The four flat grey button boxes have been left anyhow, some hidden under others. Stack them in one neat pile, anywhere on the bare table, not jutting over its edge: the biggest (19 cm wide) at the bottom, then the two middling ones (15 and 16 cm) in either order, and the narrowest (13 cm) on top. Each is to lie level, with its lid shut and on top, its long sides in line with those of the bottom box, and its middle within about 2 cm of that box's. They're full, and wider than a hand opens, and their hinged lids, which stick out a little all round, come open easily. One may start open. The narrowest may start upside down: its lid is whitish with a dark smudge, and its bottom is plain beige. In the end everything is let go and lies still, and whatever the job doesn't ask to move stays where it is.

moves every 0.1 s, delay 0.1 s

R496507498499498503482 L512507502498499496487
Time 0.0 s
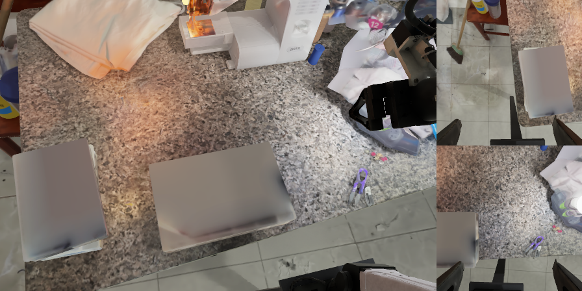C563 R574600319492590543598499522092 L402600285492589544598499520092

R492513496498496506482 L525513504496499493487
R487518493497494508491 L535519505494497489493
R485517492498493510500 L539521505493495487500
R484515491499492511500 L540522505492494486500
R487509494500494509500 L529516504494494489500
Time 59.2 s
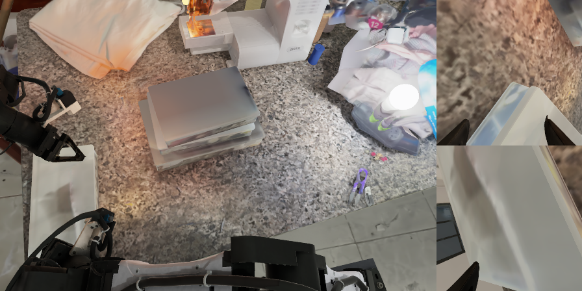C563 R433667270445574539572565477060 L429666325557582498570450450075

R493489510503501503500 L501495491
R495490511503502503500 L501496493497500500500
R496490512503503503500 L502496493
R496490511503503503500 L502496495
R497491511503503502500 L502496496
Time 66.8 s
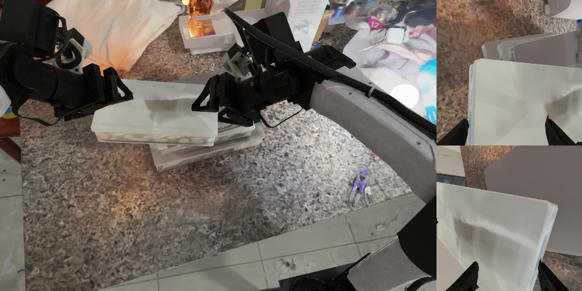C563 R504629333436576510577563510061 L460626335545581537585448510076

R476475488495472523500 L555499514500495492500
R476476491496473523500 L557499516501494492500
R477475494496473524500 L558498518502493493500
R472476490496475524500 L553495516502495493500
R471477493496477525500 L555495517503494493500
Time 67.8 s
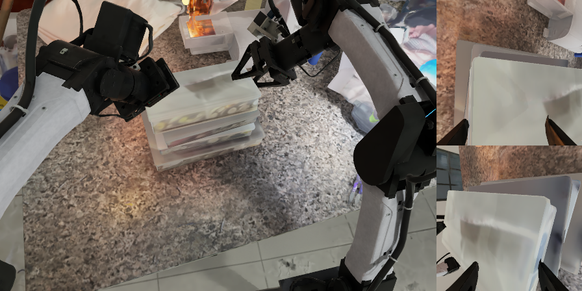C563 R523629354435576495572564526061 L481628342531582548577449538076

R455482478493485525500 L536508509503499496500
R454481476492487525500 L534506509504501496500
R455483476493489523500 L529504509506502496500
R455483475494490522500 L524503509507503496500
R453487472492490522500 L524507505505504496500
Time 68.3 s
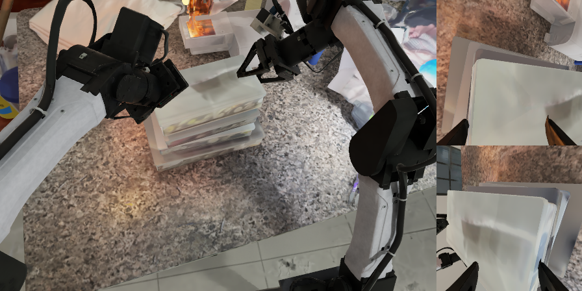C563 R526629357434575495569564533061 L484630344527582550574449543076

R453490467489490521500 L524508501503505496500
R453488467489490520500 L525507499502506496500
R452486467489490520500 L525510498501506497500
R452488467489490520500 L526512498501506497500
R452491466489490520500 L526515497500507497500
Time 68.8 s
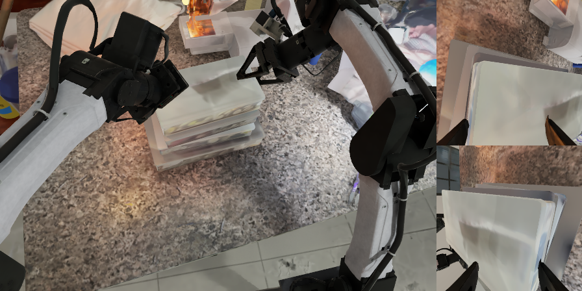C563 R526632358433574495569564534061 L484631345527581552574448542076

R452492466488490519500 L527516497500507497500
R452492466488490519500 L527516497500507497500
R452492467488490519500 L527516497499507497500
R451492467487490519500 L526516497499507497500
R451492467487490518500 L526516497499507497500
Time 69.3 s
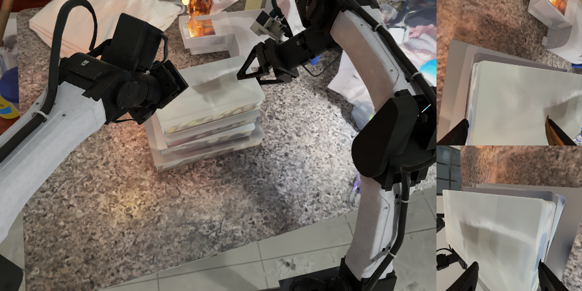C563 R526632358433574496569564535061 L484631345528580553574447542076

R451492467487490518500 L527516497499507497500
R452492467487491518500 L527516497499507497500
R451492467488490519500 L527516497499507497500
R451492467487490518500 L527516497499507497500
R460498475488493515500 L517516504500503500500
R469503484488495512500 L507517510500500504500
R477505488488496512500 L493513507501498505500
R485506493488496511500 L480508505501496506500
R487507493489496511500 L476507504501496506500
R494493488496497510500 L480492494501497505500
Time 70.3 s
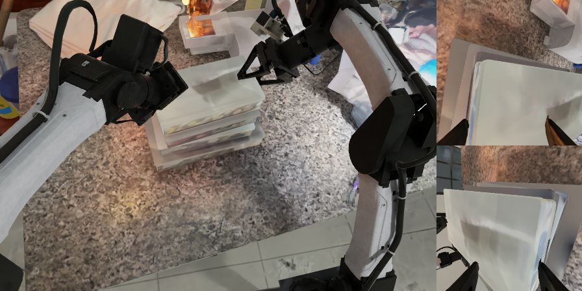C563 R527632358432573493568566533061 L483632344527581552574448543076

R501476480503497509500 L484477486501498504500
R507466470507497509500 L486469477502499503500
R511457465512497509500 L486468474503499502500
R511463463513496509500 L485475472
R508476465510495509500 L486485473501499502500
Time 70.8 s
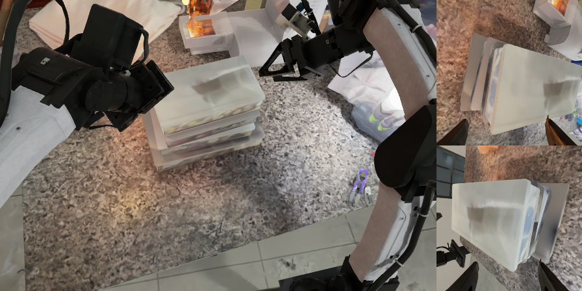C563 R538623354432573505568561539061 L477620333526582551573448545076

R503488468506494509500 L488493477
R493497476501494509500 L492502488500500503500
R490497478500494509500 L494503491500500503500
R488496478500494510500 L495505492500500504500
R489494477500494510500 L494504491500500504500
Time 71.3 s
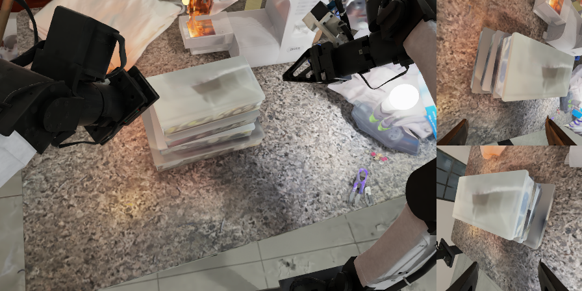C563 R547618348432572515569555547061 L473613324527581552572447546076

R488492479501494510500 L495502493501500504500
R485493480500494511500 L496503495501500504500
R483495481499494511500 L497504497501500504500
R483496482498494511500 L497506498500500504500
R483496483498495511500 L496506498500500504500
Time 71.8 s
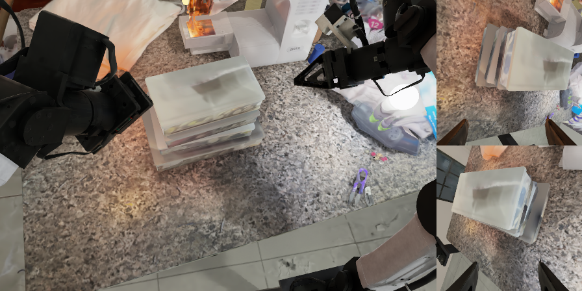C563 R551616345433572519569551551061 L472611319527581552572447546076

R483495483498495512500 L496506498500500504500
R481496483497495512500 L497506500501500504500
R478497485497494512500 L498507503501500504500
R476498486496494512500 L499509504501500504500
R476499487495494511500 L499510505500500504500
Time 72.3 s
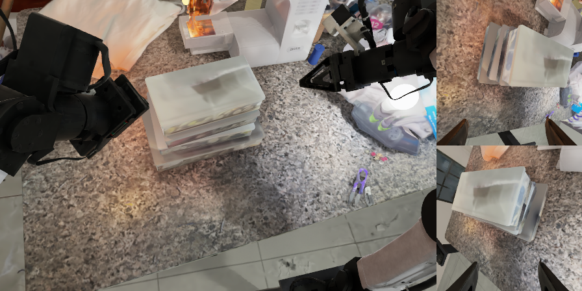C563 R553615344433571521569550552061 L471610317527581552572447546076

R477499487495495511500 L499510505500500504500
R477499488495495511500 L500509506501500504500
R479498489496495511500 L500509506501500504500
R482495492498496509500 L499507506
R487494495499497507500 L498506505
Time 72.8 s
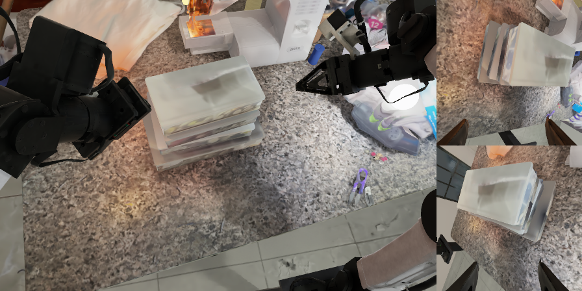C563 R550616342429568517565555552061 L472610316527581551572447545076

R492495497499499505500 L498506504
R496496499 L499506504
R498498499 L500506502
L500504501
hold
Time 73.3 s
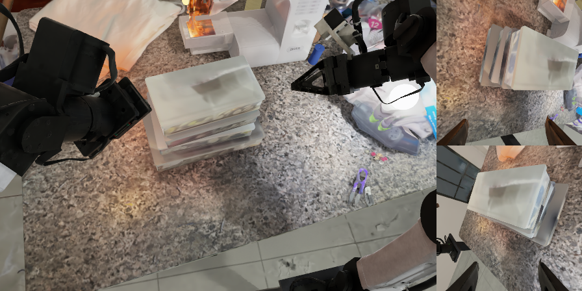C563 R547614341425564515561559553061 L471612318525582552573449546076

hold
hold
hold
hold
hold
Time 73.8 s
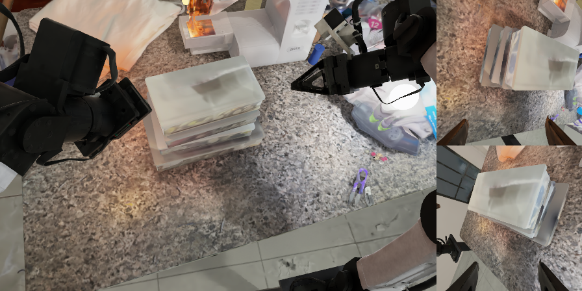C563 R547614341425564515561559553061 L471612318525582552573449545076

hold
hold
hold
hold
hold
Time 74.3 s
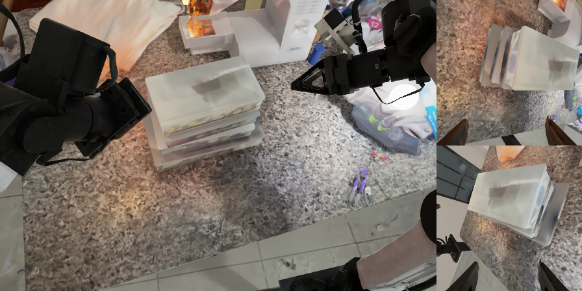C563 R547614341425564515561559553061 L471612318525582552573449545076

hold
hold
hold
hold
hold
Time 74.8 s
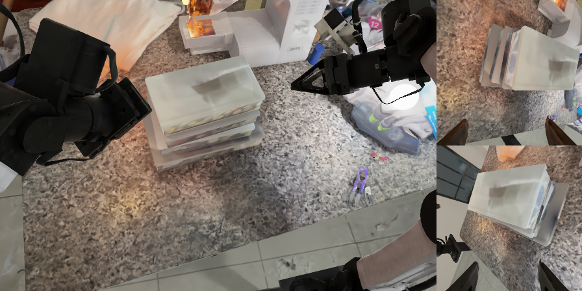C563 R547614341425564515561559553061 L471612318525582552573449545076

done
